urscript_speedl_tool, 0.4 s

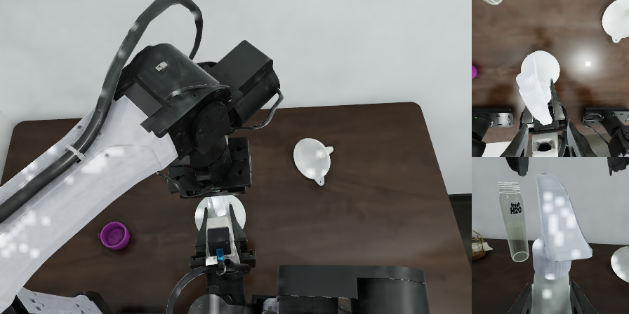R -36 609 184, -10 4 99, 99 -2 10, 36. L -32 502 190, 9 100 3, 99 -9 6, 38. Camera 720, -1 90 43, 100 1 0

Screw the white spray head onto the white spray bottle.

speedl(in_tool([0.000, 0.000, 0.000, 0.00, 0.00, 0.00]), a=5) # right
rq_move(186) # right
speedl(in_tool([-0.005, -0.007, 0.039, 0.11, -0.09, -0.26]), a=5) # left
rq_move(170) # left
